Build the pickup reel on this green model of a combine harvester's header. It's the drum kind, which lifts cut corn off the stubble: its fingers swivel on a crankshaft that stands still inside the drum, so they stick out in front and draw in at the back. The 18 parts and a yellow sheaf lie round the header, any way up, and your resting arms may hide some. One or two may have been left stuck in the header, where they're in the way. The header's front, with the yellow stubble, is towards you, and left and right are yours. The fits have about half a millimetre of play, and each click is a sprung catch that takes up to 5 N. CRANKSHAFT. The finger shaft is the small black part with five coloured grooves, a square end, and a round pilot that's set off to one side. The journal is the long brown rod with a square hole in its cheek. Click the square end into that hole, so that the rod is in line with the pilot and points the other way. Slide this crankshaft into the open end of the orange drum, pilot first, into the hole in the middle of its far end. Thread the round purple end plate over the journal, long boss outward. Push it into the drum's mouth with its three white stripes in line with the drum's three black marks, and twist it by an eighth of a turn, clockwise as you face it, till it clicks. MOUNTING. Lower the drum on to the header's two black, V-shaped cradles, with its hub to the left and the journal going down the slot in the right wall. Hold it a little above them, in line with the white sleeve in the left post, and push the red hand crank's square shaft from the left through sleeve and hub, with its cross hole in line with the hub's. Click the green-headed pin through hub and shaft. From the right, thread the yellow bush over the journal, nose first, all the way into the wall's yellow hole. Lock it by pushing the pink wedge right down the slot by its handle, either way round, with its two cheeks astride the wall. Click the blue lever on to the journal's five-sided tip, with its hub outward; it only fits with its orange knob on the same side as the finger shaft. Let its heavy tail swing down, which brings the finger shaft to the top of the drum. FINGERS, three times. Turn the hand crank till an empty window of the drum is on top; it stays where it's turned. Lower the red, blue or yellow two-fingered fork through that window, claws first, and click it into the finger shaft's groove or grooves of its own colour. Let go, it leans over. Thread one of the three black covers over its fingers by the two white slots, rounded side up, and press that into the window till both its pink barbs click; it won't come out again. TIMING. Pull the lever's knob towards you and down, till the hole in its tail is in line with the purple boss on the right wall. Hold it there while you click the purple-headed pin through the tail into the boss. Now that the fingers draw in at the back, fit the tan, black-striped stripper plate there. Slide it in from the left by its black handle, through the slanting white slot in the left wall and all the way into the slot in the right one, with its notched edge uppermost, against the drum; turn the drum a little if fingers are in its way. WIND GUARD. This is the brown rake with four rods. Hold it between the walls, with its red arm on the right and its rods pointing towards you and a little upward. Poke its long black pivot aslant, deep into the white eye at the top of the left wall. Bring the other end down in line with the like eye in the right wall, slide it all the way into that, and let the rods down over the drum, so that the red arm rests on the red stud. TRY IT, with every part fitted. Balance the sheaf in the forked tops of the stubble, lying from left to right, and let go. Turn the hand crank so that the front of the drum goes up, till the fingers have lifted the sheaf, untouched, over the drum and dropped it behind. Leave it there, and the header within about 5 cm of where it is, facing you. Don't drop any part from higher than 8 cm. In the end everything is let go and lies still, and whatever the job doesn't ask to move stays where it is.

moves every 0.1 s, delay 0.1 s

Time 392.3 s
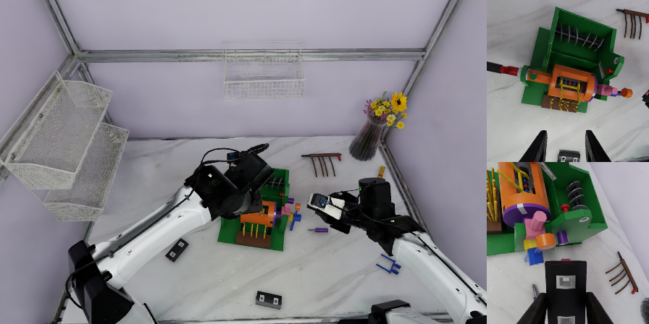C551 R555684355449564557534454582035 L501661345515587547597479507038

L475511494479484488500
L480516499479484486500
R499493500 L483520504481484485500
R499486501 L484525506481485484500
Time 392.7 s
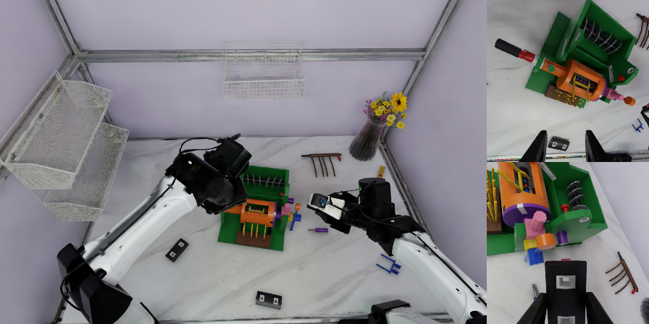C551 R555684355449564557534454582035 L492663347520592534589469532038

R499473501 L485529508482485484500
R499460503 L487527510483485482500
R487459506500501495490 L487525512485486481500
R475466506497502490490 L487525513485486481500
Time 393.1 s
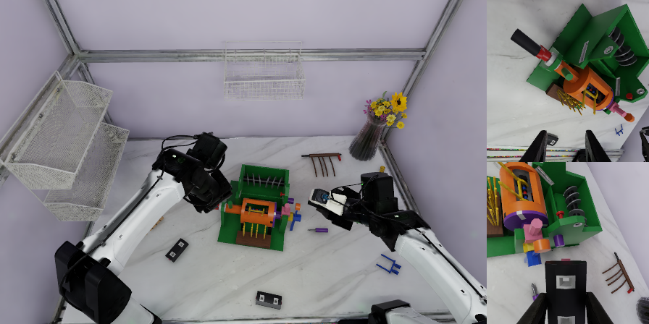C551 R554675356450564558534454582035 L484670352528593525577463552038

R464484505495503485490 L487524512486486481500
R464501505494506483490 L488523511487487481500
R480510504496509485490 L494520507489491485500
R481508504499510485490 L494519506490491485500
